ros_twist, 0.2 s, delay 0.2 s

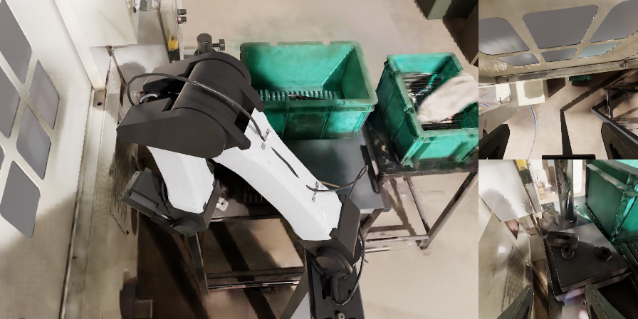R 250 -431 100, -3 -92 -39, -99 9 -14, 53. L 272 232 471, 49 -1 -87, -1 -100 0, 92. Camera 157 5 776, -1 -54 -84, -100 0 1

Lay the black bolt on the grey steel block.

right_twist: {linear: {x: 0.030, y: 0.049, z: -0.057}, angular: {x: 0.09, y: -0.04, z: 0.52}}
right_gripper: {position: 0.054}
left_twist: {linear: {x: 0.000, y: 0.000, z: 0.000}, angular: {x: 0.00, y: 0.00, z: 0.00}}
left_gripper: {position: 0.092}
